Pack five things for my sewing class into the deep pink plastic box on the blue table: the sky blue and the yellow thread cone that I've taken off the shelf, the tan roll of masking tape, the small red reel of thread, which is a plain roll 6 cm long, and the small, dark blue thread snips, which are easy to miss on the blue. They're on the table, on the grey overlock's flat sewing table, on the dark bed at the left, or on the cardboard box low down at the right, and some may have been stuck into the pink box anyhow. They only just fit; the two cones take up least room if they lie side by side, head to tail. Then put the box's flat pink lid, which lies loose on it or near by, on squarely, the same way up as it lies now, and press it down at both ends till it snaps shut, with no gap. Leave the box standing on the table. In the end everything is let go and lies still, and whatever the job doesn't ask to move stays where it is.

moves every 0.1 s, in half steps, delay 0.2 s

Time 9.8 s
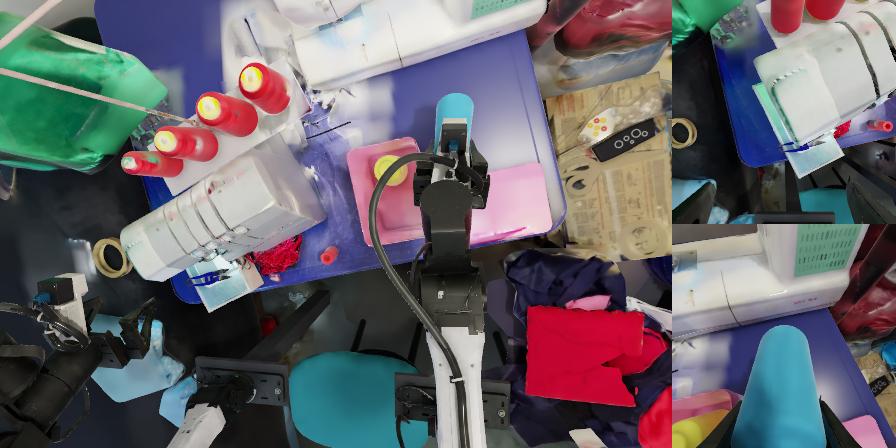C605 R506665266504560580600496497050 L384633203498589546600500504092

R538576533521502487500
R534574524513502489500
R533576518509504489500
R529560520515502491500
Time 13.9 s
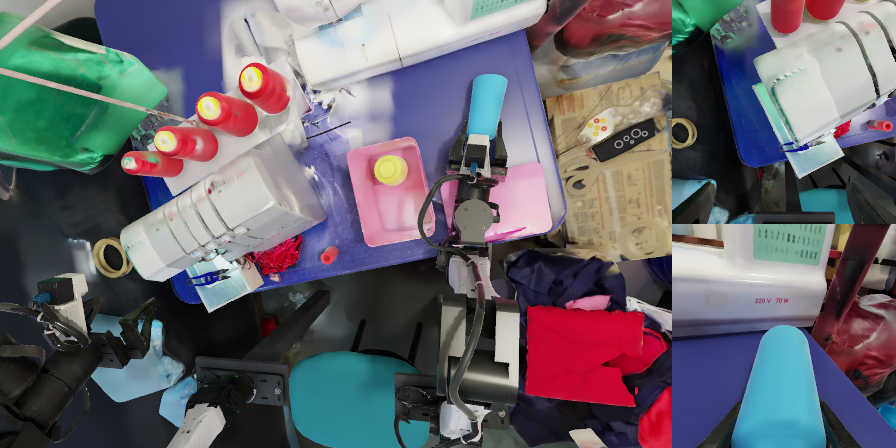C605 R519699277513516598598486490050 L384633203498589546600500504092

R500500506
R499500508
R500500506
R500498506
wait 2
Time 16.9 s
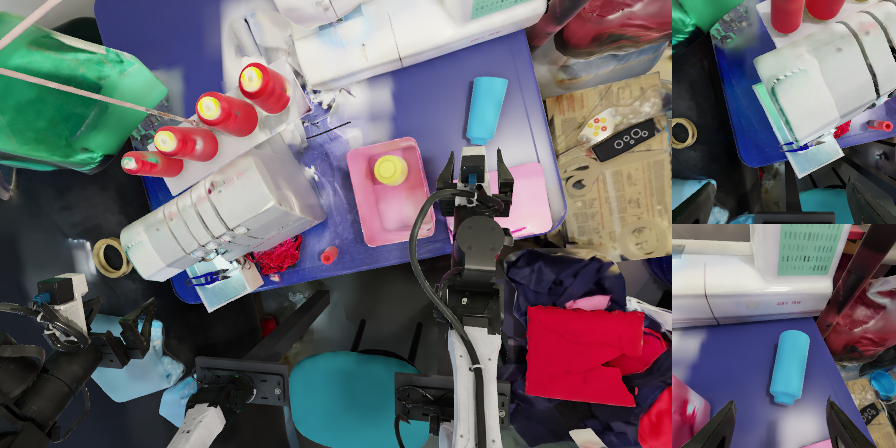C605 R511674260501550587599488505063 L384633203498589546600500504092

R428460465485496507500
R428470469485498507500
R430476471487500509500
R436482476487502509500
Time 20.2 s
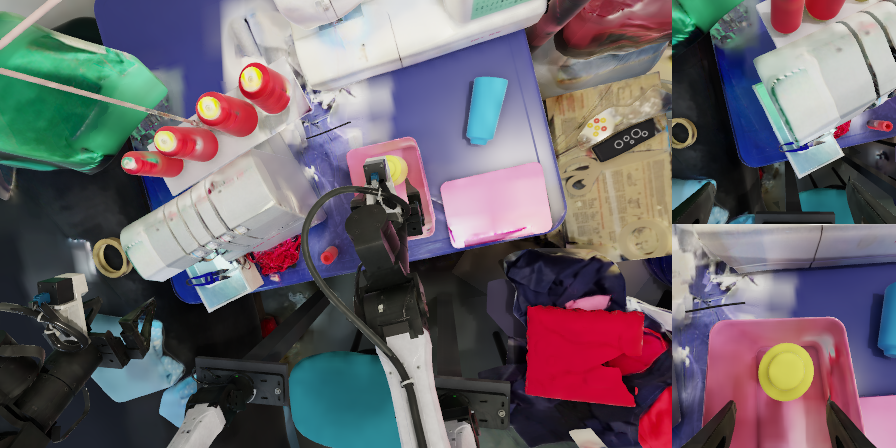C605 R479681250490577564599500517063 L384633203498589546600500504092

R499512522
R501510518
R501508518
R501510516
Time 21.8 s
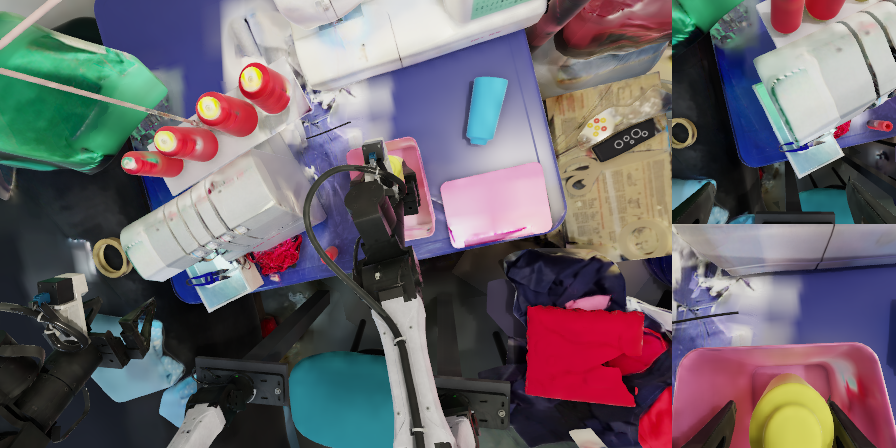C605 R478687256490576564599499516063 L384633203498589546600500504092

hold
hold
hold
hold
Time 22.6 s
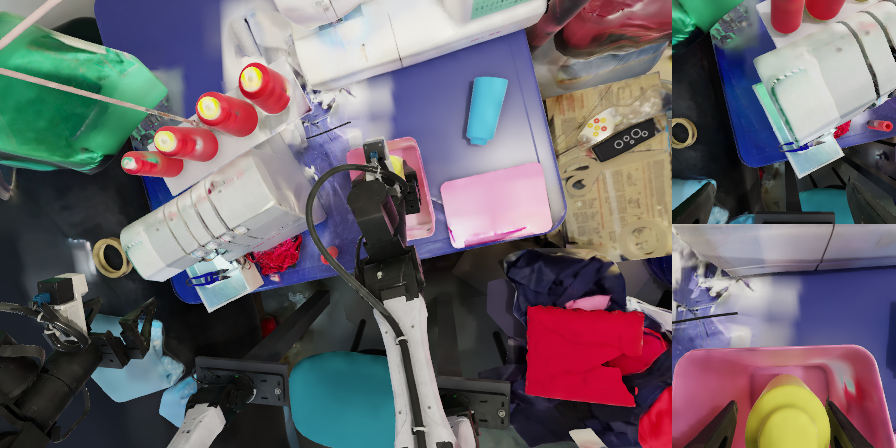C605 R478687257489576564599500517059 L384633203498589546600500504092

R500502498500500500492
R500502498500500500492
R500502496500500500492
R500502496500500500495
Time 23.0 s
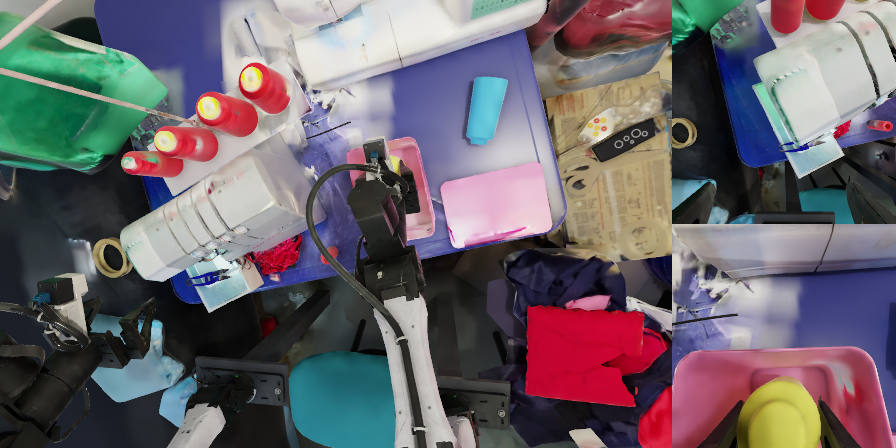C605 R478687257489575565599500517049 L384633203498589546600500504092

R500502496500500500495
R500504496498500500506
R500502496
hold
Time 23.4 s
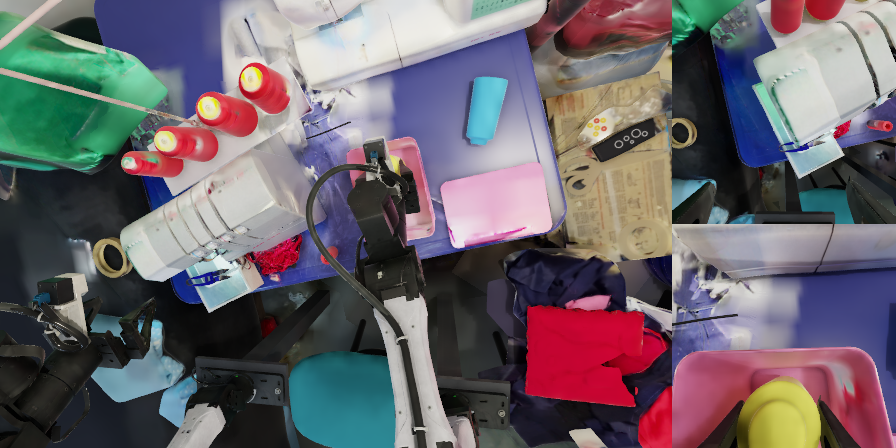C605 R478687257489575565599500517049 L384633203498589546600500504092

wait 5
R500494494492500499500
R501486490484500497500
R499482490476500496500
R494484494472498496500
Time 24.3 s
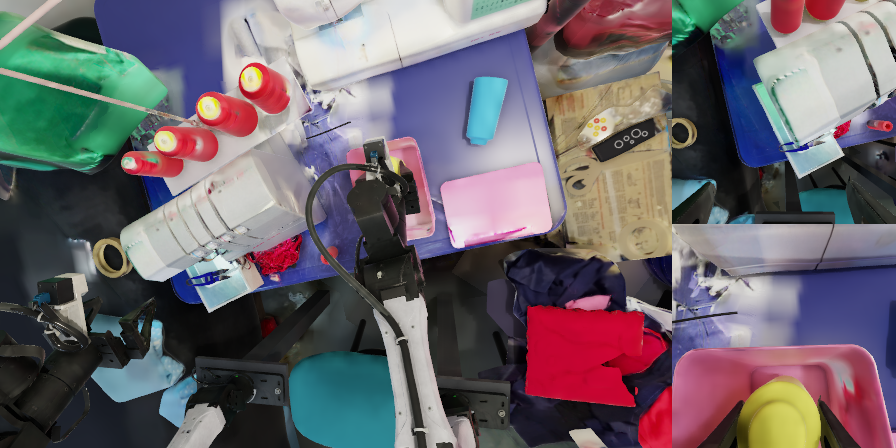C605 R478687255490579560598499517049 L384633203498589546600500504092

R490484501470498496500
R487486507468496496500
R487488507468496496500
R487488511468496498500
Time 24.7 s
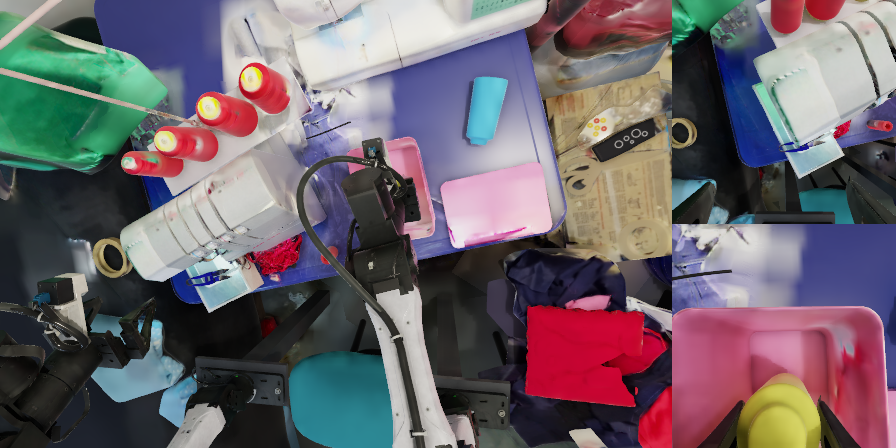C605 R479687249494591541598498519049 L384633203498589546600500504092

R487490511468496496500
R487494513468494496500
R489498515472494496500
R489500517474494496500
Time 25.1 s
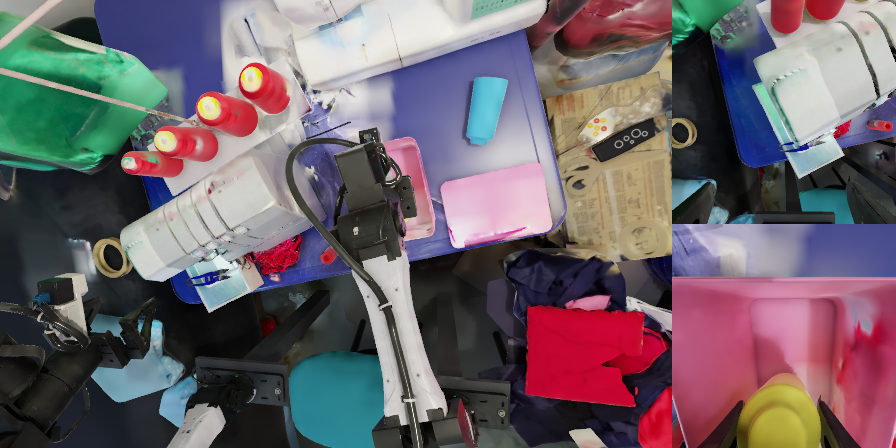C605 R479686245499599514598498521049 L384633203498589546600500504092

R489512519486494499500
R488526523
R488524523508498505500
R490520527512498507500
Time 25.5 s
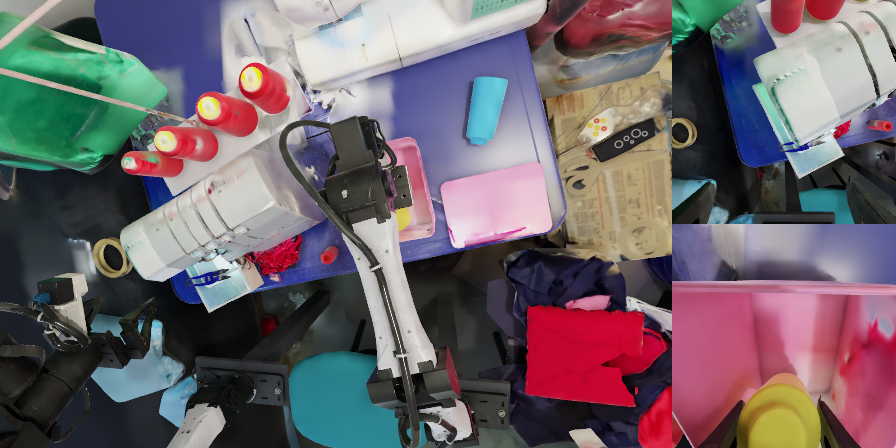C605 R478687245502600498597499523049 L384633203498589546600500504092

R491520521512498507500
R491520521513498509500
R491522517511498509500
R493522514509500511500
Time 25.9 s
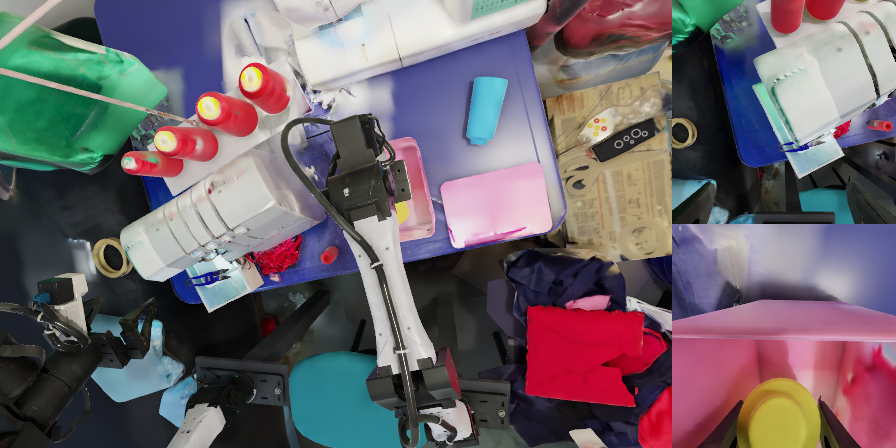C605 R476690249499600505597500523049 L384633203498589546600500504092

R493522510507500511500
R493522508507500511500
R494522500507500511500
R494522494505498510500
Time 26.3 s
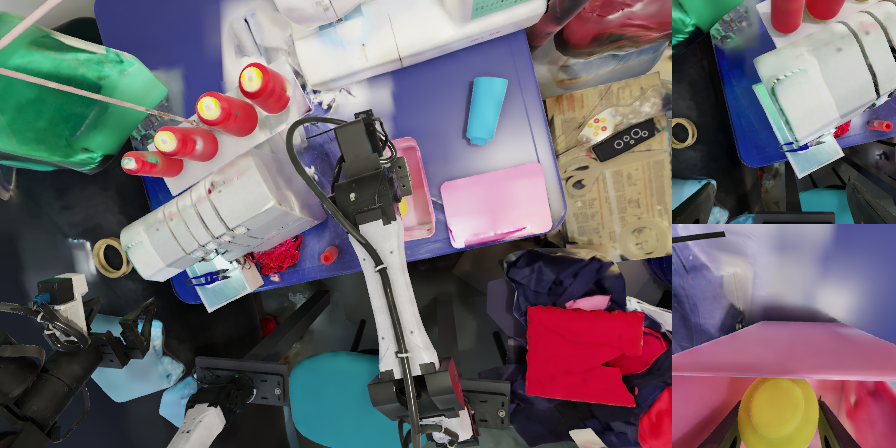C605 R475692253495599514597502523049 L384633203498589546600500504092

R495518482501498510500
R498514476497498508500
R500508476497498508500
R499500484500500506500
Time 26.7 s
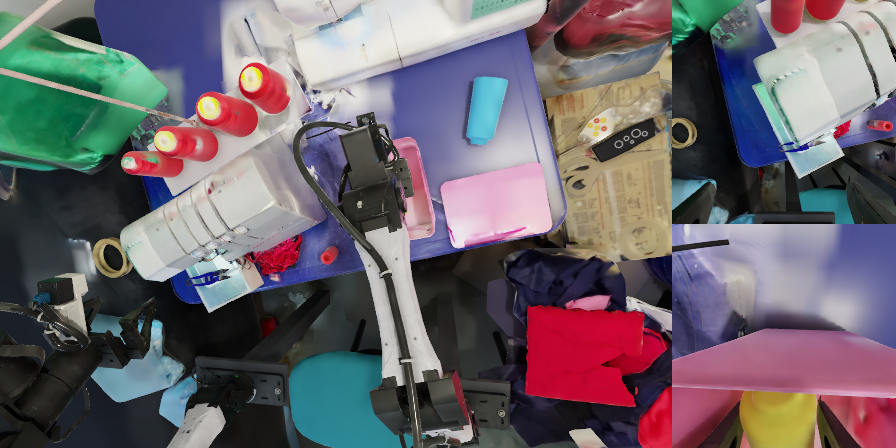C605 R475695251491598516597505523049 L384633203498589546600500504092

R500492494
R500488502506500504500
R500486506506500504500
R500486506506500504500
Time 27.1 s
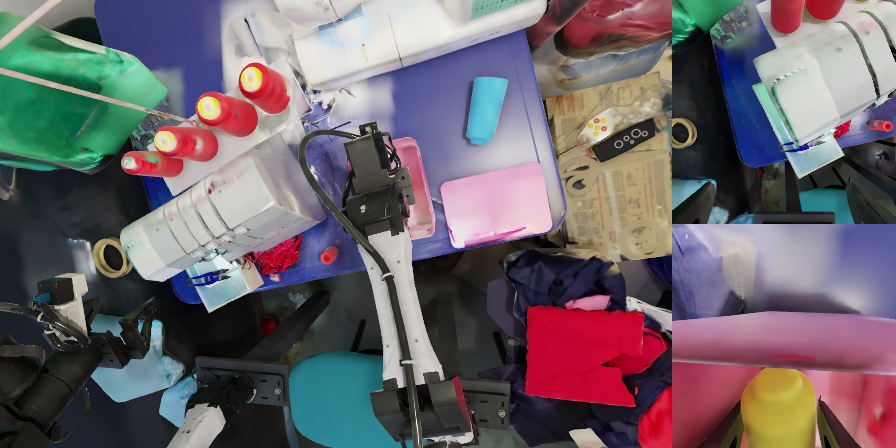C605 R475697248489598514597507523049 L384633203498589546600500504092

R499486508506500502500
R498486506506500502500
R498486506
R500486506
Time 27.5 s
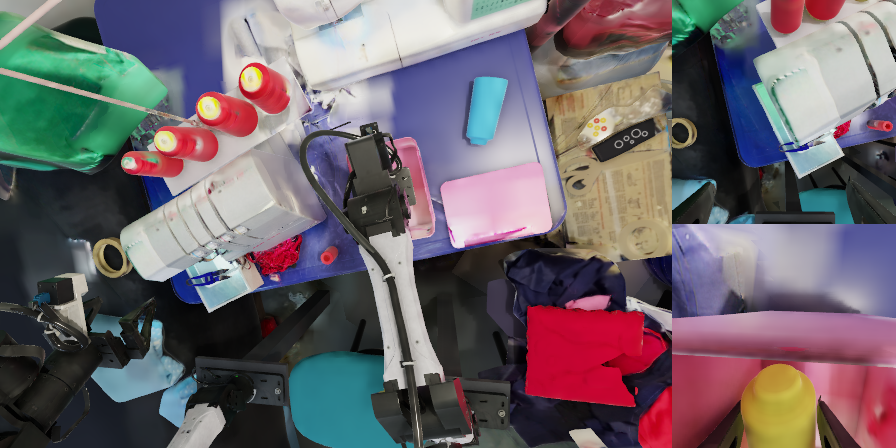C605 R475697248489598514597508523049 L384633203498589546600500504092

R500488506
R500488506
R500490504
R500494504
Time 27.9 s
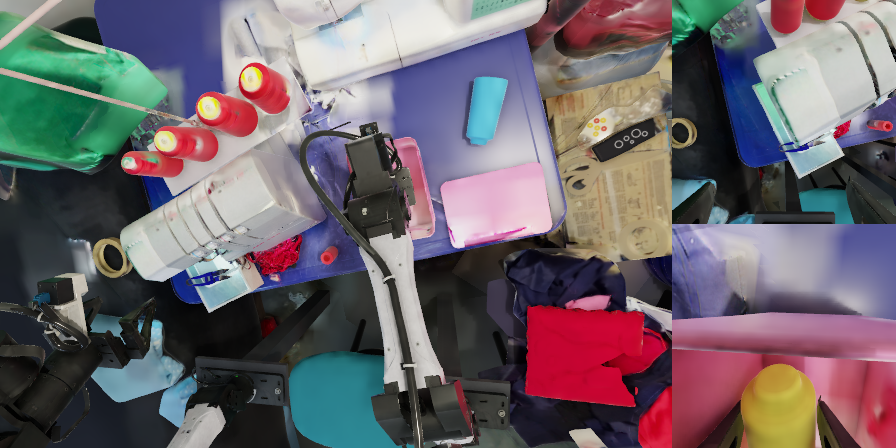C605 R475696249488598515597508523049 L384633203498589546600500504092

R500496504
hold
R500496502
R500496502
R500496502
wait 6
R500500502500500500514
R500498502500500500508
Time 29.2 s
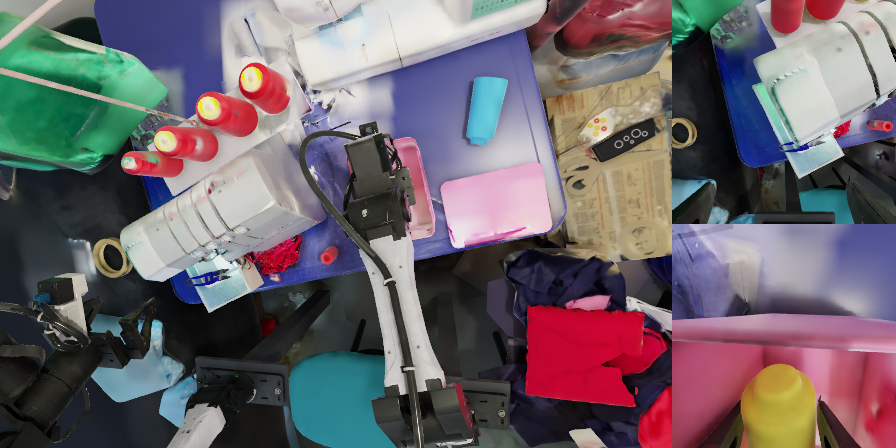C605 R475695249488598516597508523049 L384633203498589546600500504092

hold
hold
R500506498
R500506498
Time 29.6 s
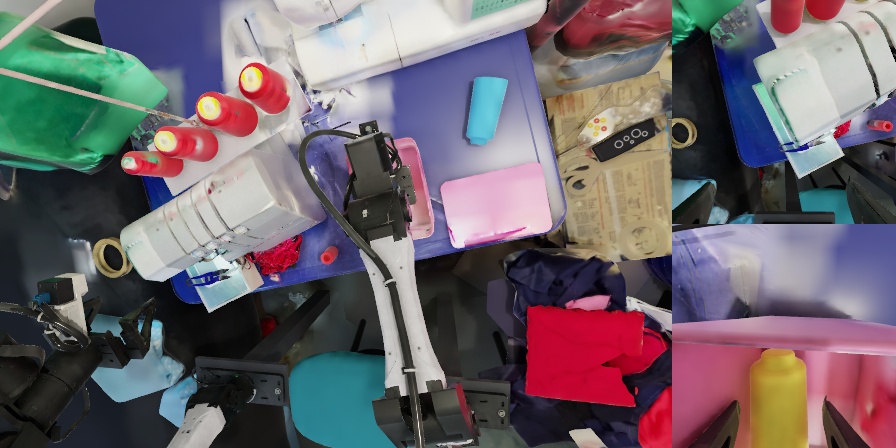C605 R475695249488598517597508523057 L384633203498589546600500504092

R500506498
R500488498
R498472500502500500500
R498454504506500502500
R498440504510500503500
R500416506516500505526
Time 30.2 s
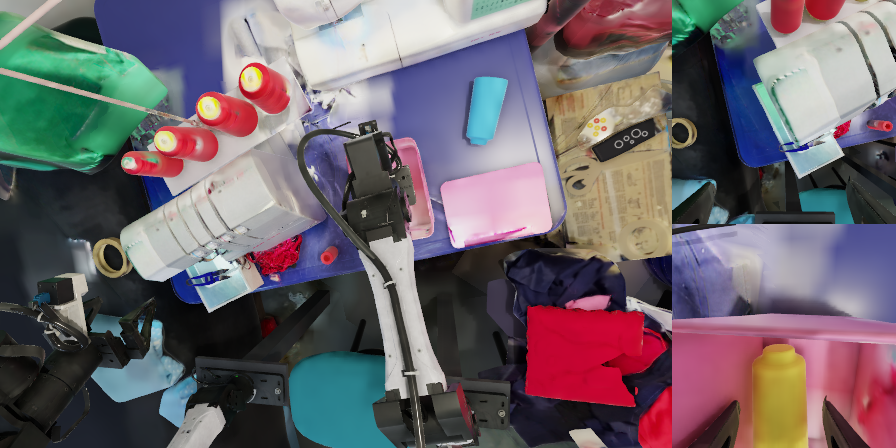C605 R475692249488598516597508523057 L384633203498589546600500504092

R502398506522502507526
R529414510522508505512
R557436516522516505500
R571464519518520503500
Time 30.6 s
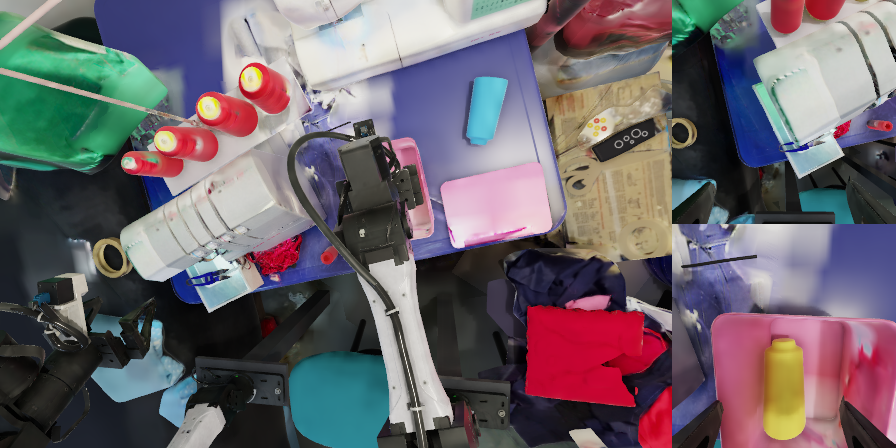C605 R475679250486596525597509524083 L384633203498589546600500504092

R579496513510522501500
R582518510506524498500
R584524508506524498500
R588528508506526500500
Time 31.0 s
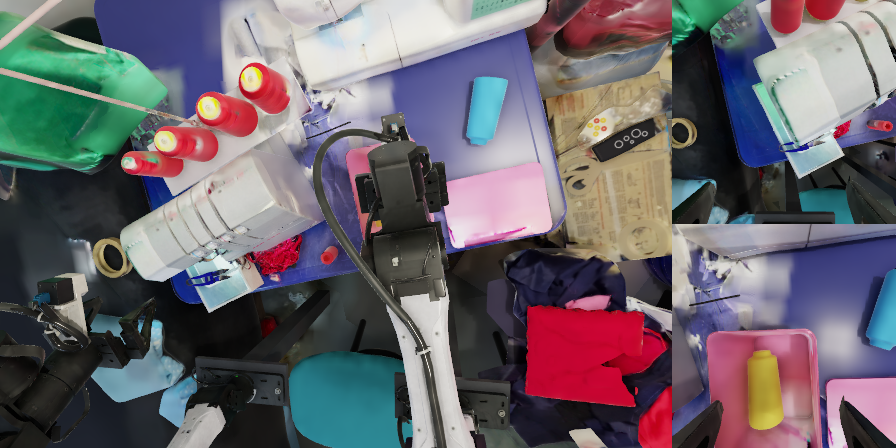C605 R486669254486591539598509515083 L384633203498589546600500504092

R588530510508528501500
R586534510508528501500
R580550507506526498500
R574560505504524496500
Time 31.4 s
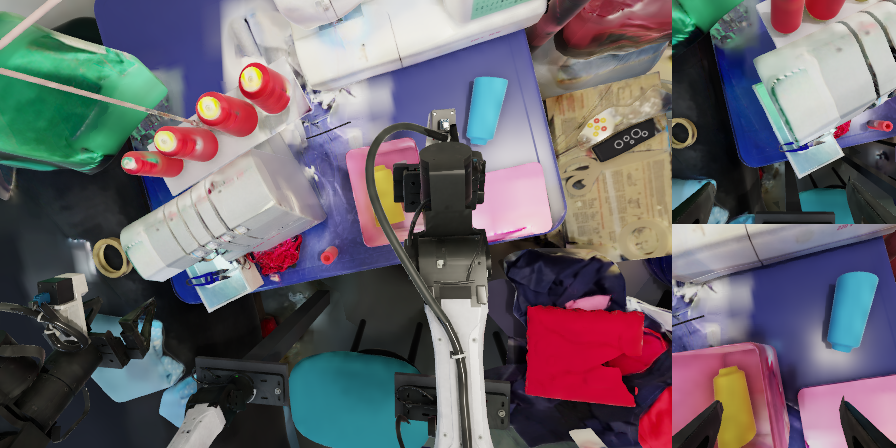C605 R502671259490587549600510502083 L384633203498589546600500504092

R566564502502522494500
R550554497500518496500
R536554498496516496500
R528556500496512496500
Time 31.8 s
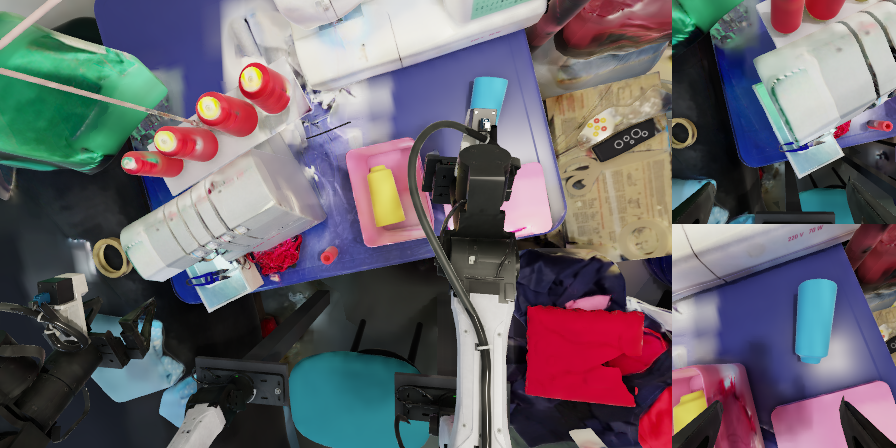C605 R512677262496583555599509494083 L384633203498589546600500504092

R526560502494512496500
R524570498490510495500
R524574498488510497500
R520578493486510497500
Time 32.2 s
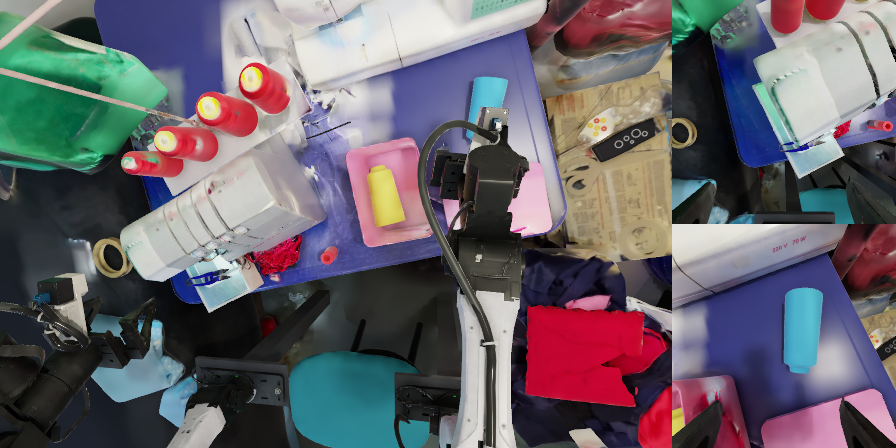C605 R514678264499581559599508491083 L384633203498589546600500504092

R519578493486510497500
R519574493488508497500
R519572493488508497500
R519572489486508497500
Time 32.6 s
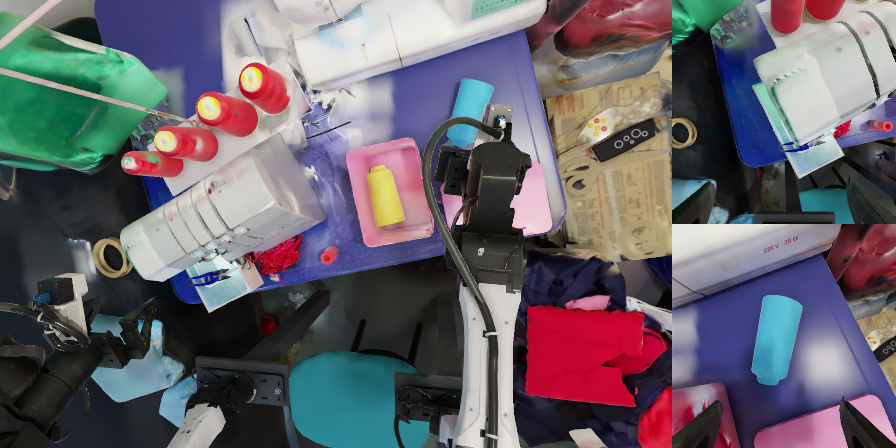C605 R516680265500580559599507490083 L384633203498589546600500504092

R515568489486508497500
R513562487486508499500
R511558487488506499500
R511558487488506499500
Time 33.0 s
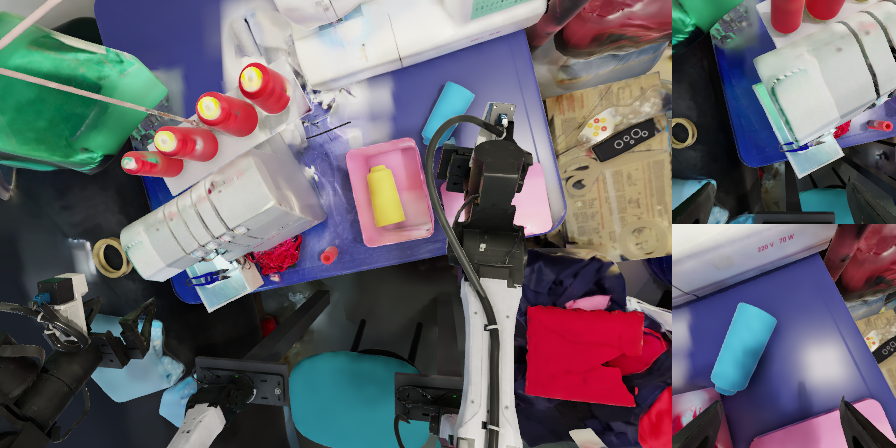C605 R517682266501580559599507489083 L384633203498589546600500504092

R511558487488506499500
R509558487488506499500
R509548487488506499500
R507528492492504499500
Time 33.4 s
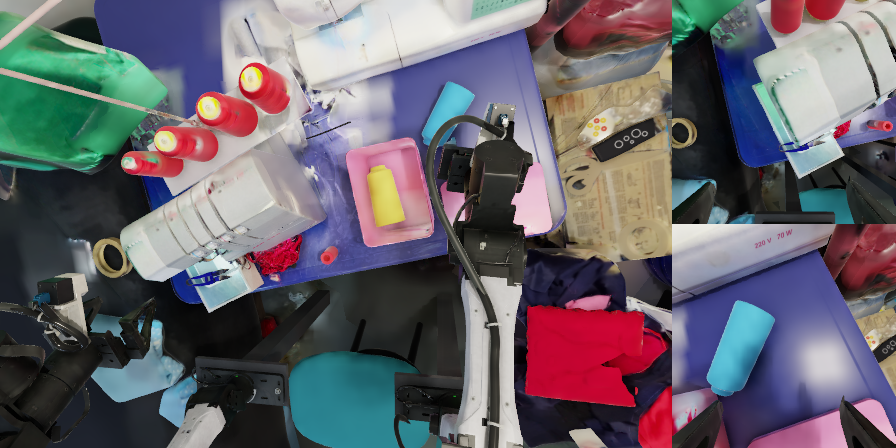C605 R517685265502581558599506488083 L384633203498589546600500504092

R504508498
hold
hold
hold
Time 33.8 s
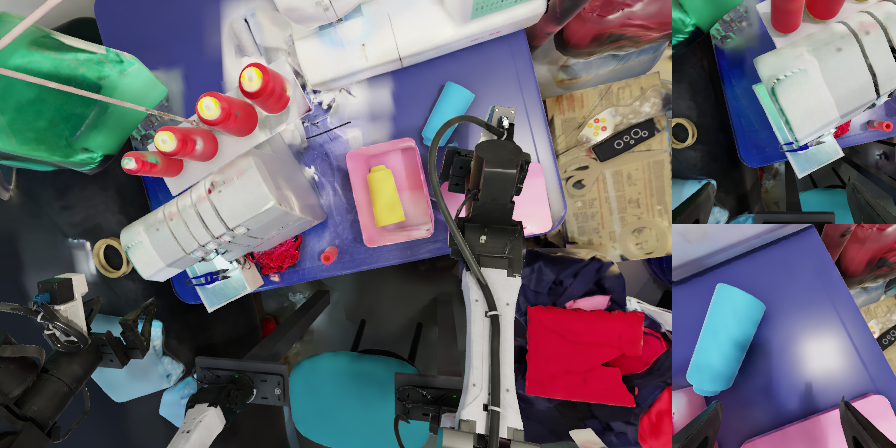C605 R518689264503583555599506486083 L384633203498589546600500504092

hold
R485498515496510502495
R470496532494518504495
R456486557494530506493
R437474572495534508495
R452470561502528506500
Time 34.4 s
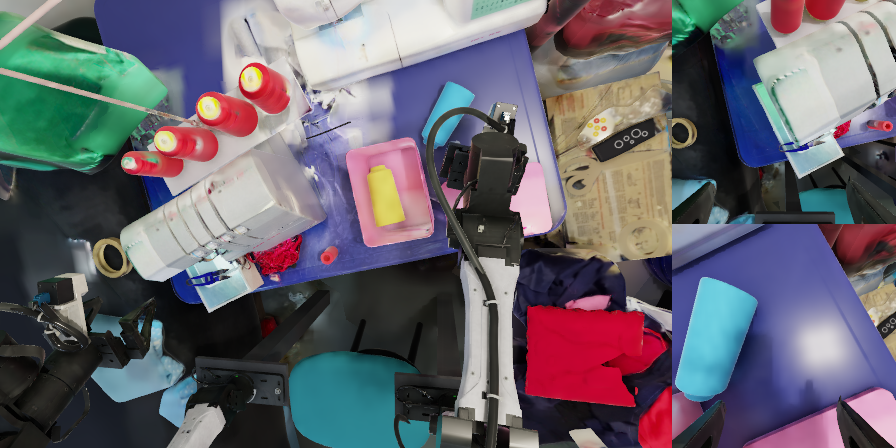C605 R517692265506587549598505479077 L384633203498589546600500504092

R454474561501534508500
R452478561495538508500
R458480555500530506500
R465510540506520504500
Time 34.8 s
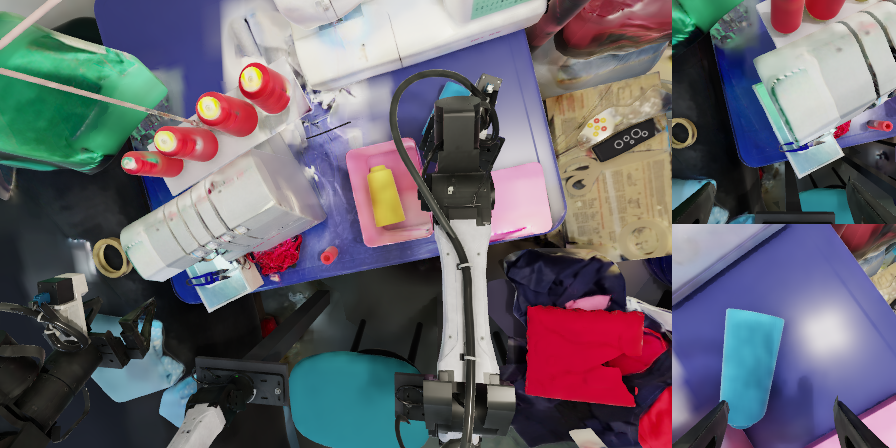C605 R509690273510591541593506465074 L384633203498589546600500504092

R482528525506514502500
R489538521506510502500
R485542513502506500500
R486528505
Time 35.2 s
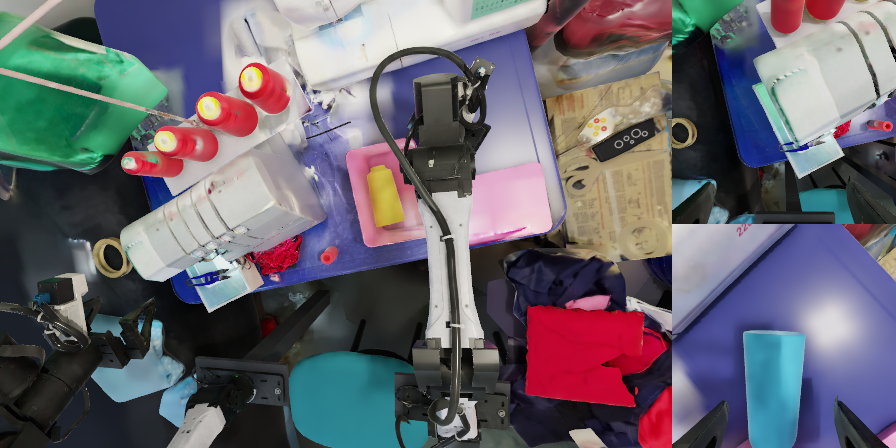C605 R505695280513591539588508454074 L384633203498589546600500504092

R486528501
R486526501
R486528499
R486528497
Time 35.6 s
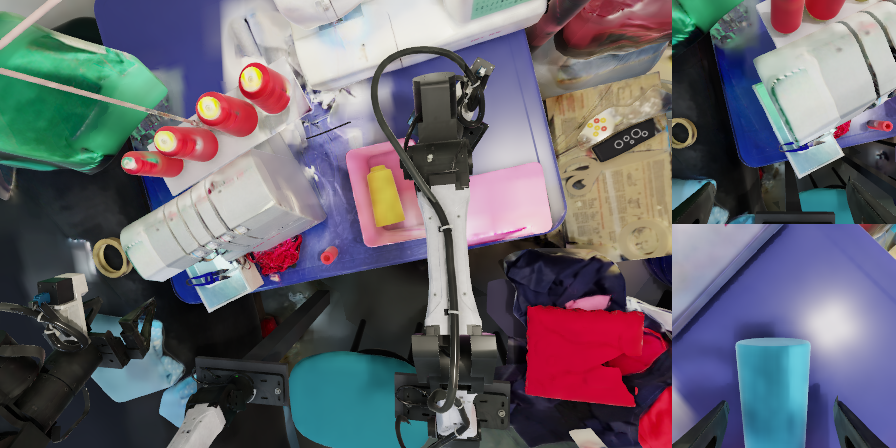C605 R505699281513591540587508452074 L384633203498589546600500504092

R486526499
R486526499
R486524499
R486522497
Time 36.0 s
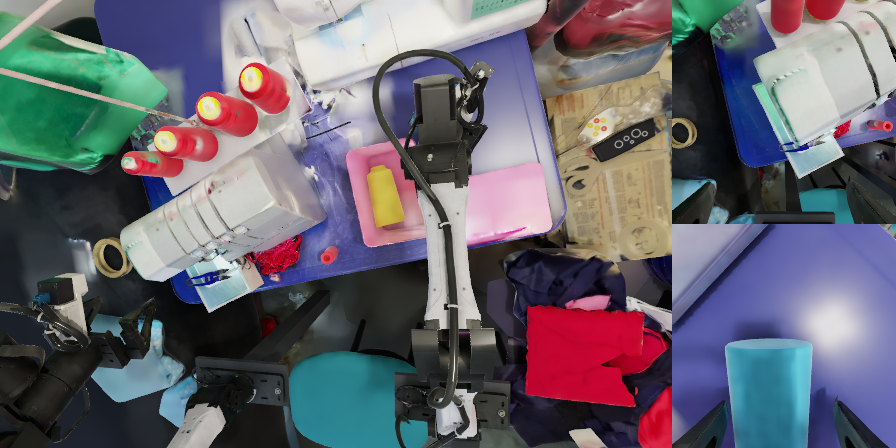C605 R505702281513591539587508452074 L384633203498589546600500504092

R486516499
R486510499
R486506499
R486506501
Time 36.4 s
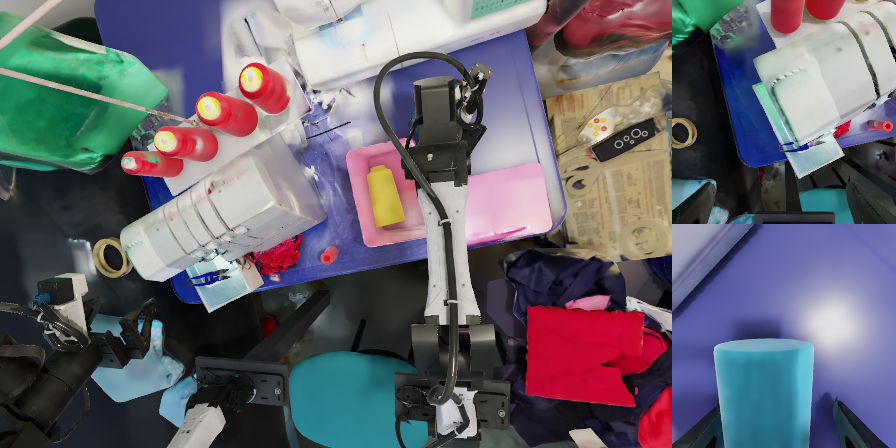C605 R505704280513591539587508452074 L384633203498589546600500504092

R486506501
R486504501
R488504499
R494504500
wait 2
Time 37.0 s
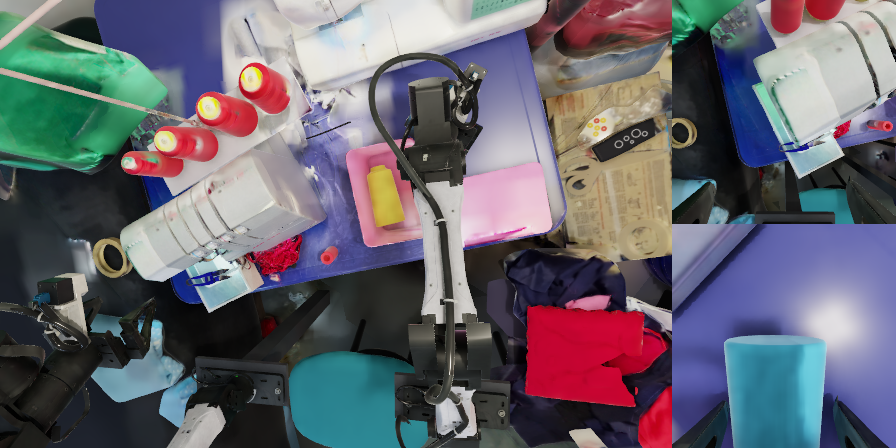C605 R503704280513591539588508453074 L384633203498589546600500504092

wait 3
R500500500500500500495
R502500500500500500495
R500500500500500500492
R500500500500500500492
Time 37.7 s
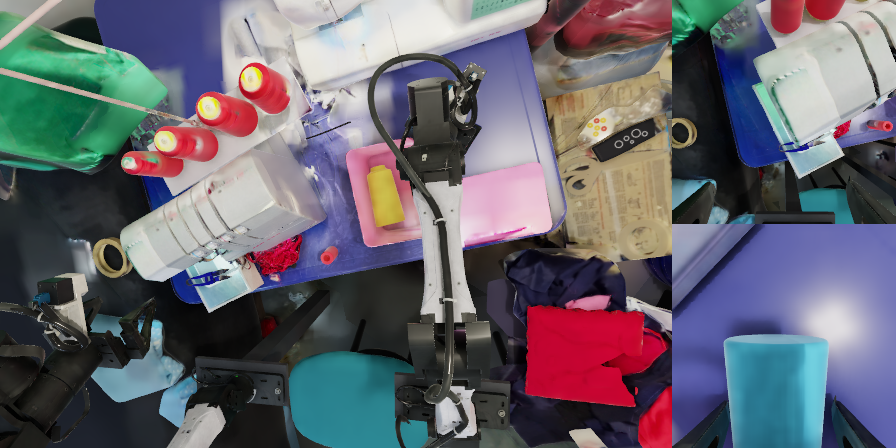C605 R503705280513591539588508453069 L384633203498589546600500504092

R500500500500500500492
R502500500500500500492
R500500500500500500492
R500500500500500500492
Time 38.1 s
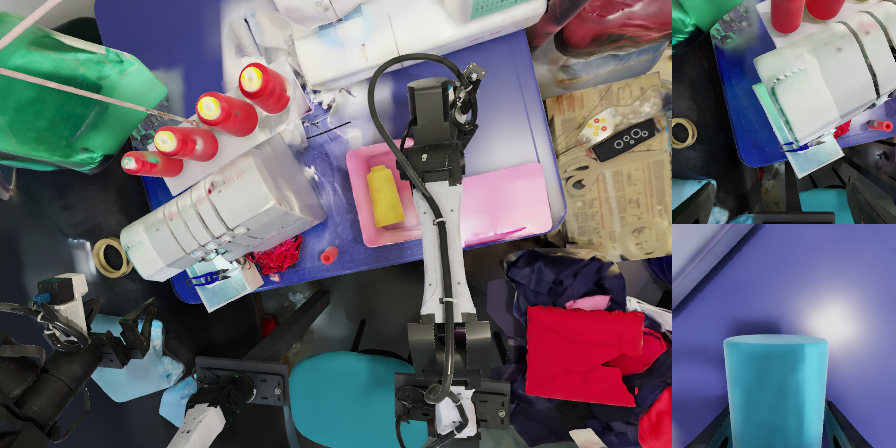C605 R503705280513591539588508453057 L384633203498589546600500504092

R500500500500500500492
R500500500500500500492
R500500500500500500495
R500500500500500500495
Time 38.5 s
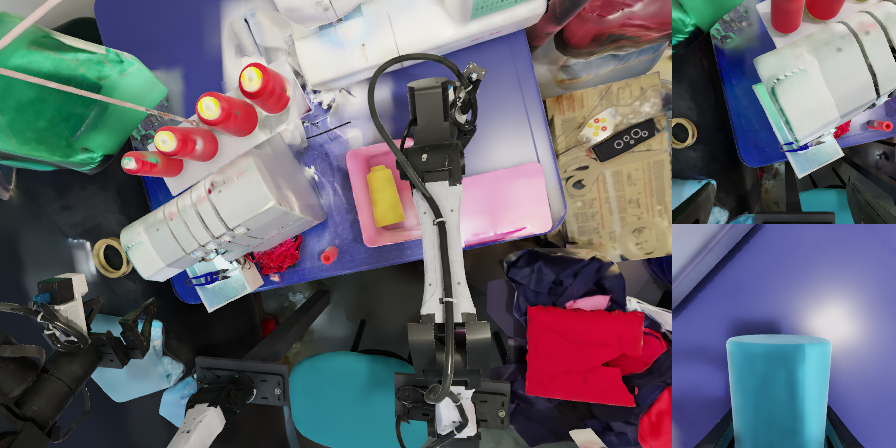C605 R503705280513591539588508453052 L384633203498589546600500504092

R500500500500500500506
hold
hold
hold
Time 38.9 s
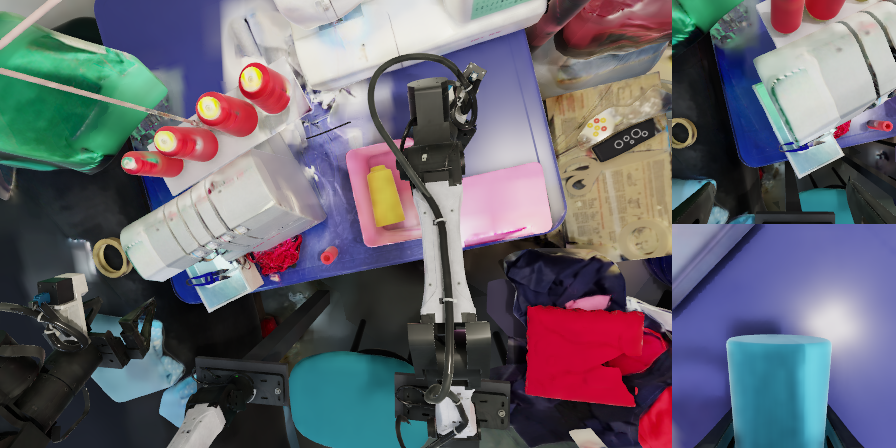C605 R503705280513591539588508453052 L384633203498589546600500504092

R502488500 L481514481494494496460
R506476502 L462530463489490491460
R506470504 L457538453487490489479
R508456507 L457544461489492489500
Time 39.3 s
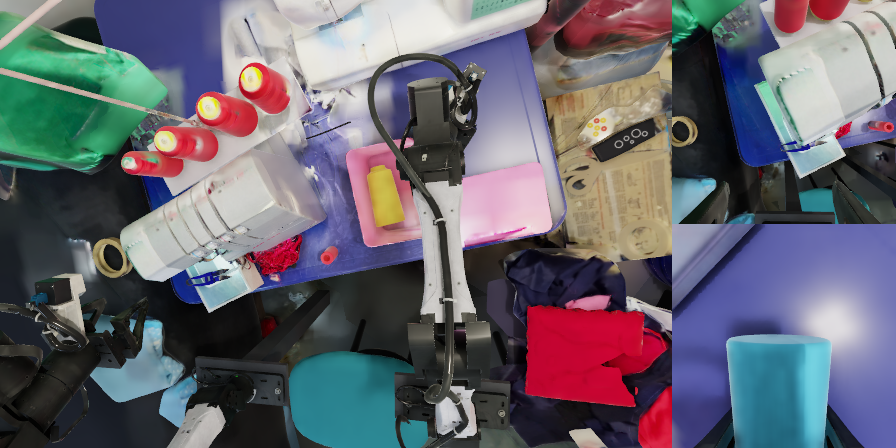C605 R504705280513591539588507453052 L380635201497590544600499509054

R507446515 L454548469493492489500
R505436516508500503500 L450554475493490487500
R503440520510500503500 L465538486497496492500
R503430516510500503500 L464538496498496494500
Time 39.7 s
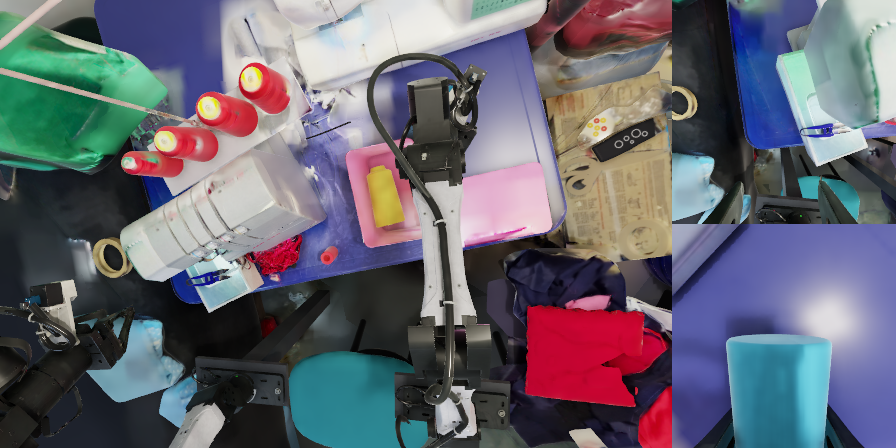C605 R504703278514592536588505452052 L372642195498593537598495518051

R505414512510500503500 L456548503498496494500
R505398512512500503500 L444562502497492492500
R505406516514500503500 L460552501495494492500
R503396510514496499500 L462550501496496494500
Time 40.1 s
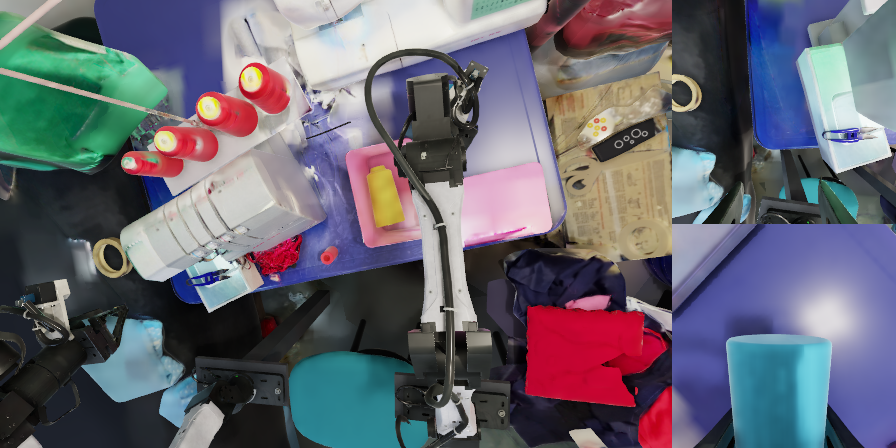C605 R504698278514593534588504452052 L364648194498593536597493524051

R502386502512490497500 L456552503498494496500
R498370498513486493500 L444564502498492496500
R498376506517488493500 L462554499496494494500
R500386506517484491500 L462552497496496494500
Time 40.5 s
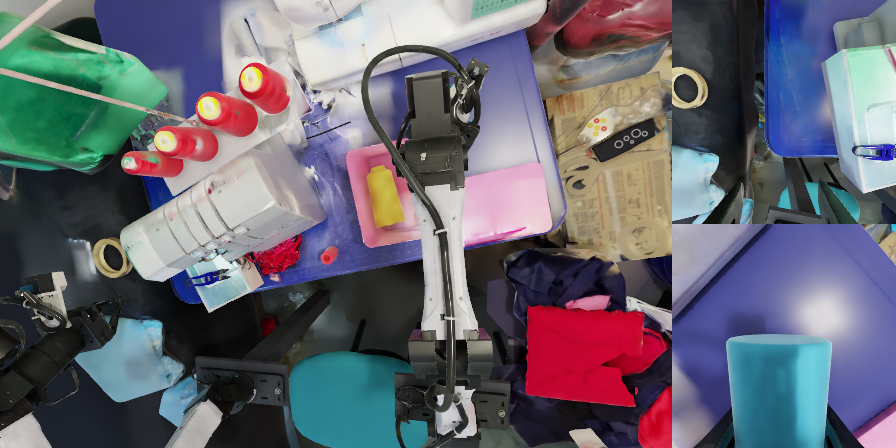C605 R504692276514594531589502454052 L355656194496594535595492530051

R496398500513478487500 L454554501500494496500
R492400495511474485500 L444566500500492496500
R490402499515476487500 L464554498498496494500
R486404497515476487500 L464554498498496496500
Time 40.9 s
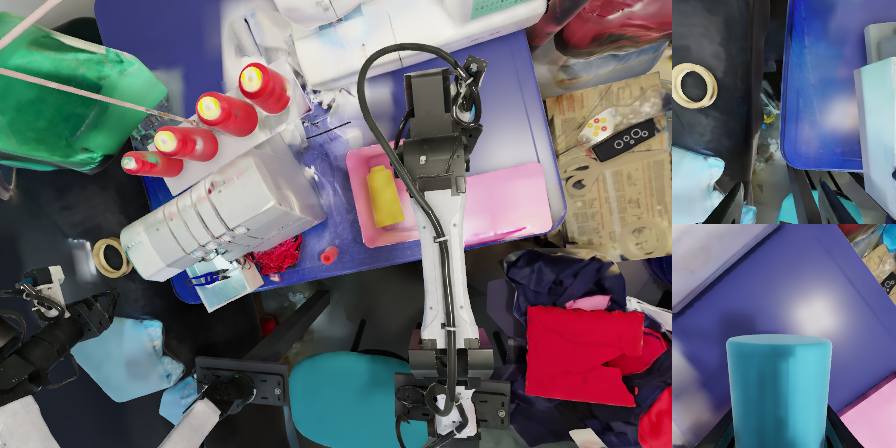C605 R505687275517594530592496460052 L346664195495594534593492536051

R487404489511476485500 L456556501502496498500
R485404481507474482500 L446568498502494496500
R487410489511478487500 L464556496500496494500
R479404485513478487500 L466554498500498494500
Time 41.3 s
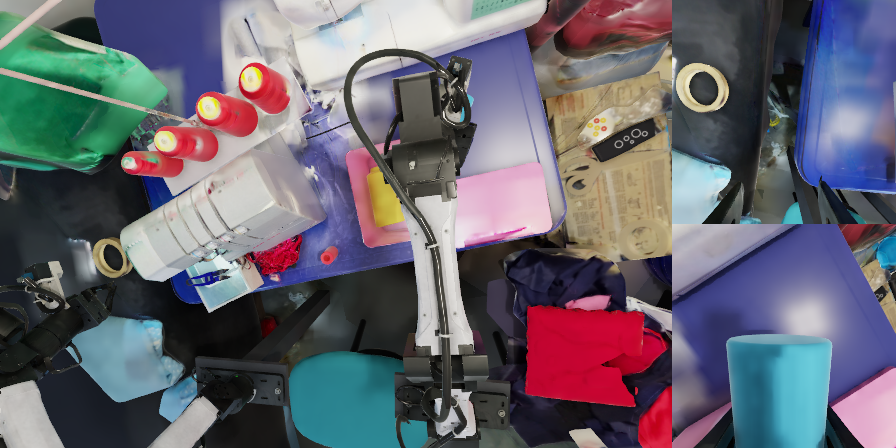C605 R503684272520594529595489471052 L337673195492594534591493540051

R474400472511476487500 L458556503504498498500
R467402456505474484500 L448568502504496498500
R472414464505480486500 L468558496500498494500
R476428466505480486500 L470558498502498496500
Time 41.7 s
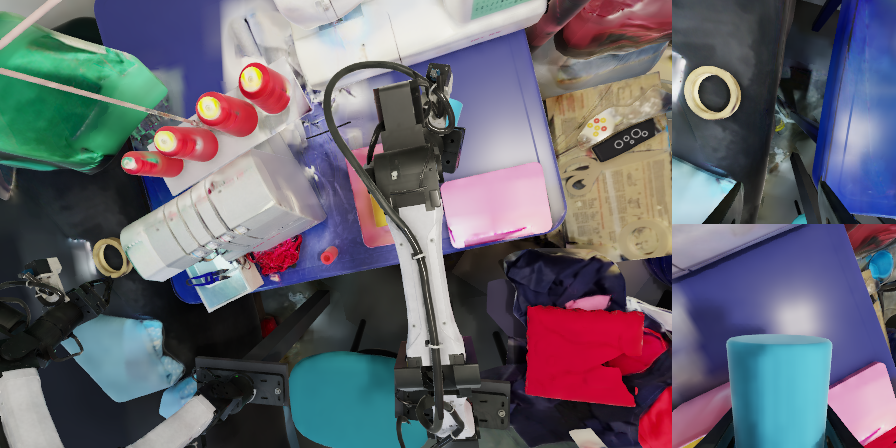C605 R499679268523593528597481484052 L327682195489593535589494544051

R478436464503480486500 L460558503506498498500
R475434456501476484500 L452570501506496498500
R478432466505480488500 L470560496502498494500
R480432471505480488500 L472562496502498496500
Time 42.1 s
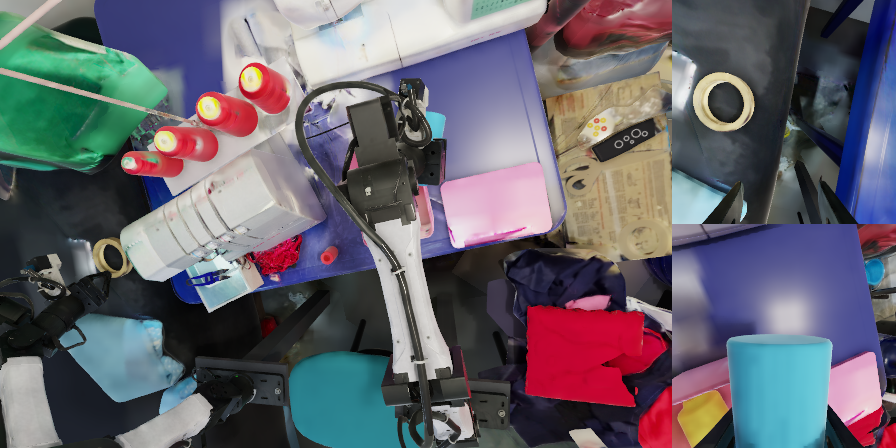C605 R494678262527593526596473495052 L318690196486592537588494547051

R482438469503480486500 L464564500506498498500
R480442465501478486500 L460574495506496498500
R482442471503480488500 L476566492
R486440477505482490500 L486558495
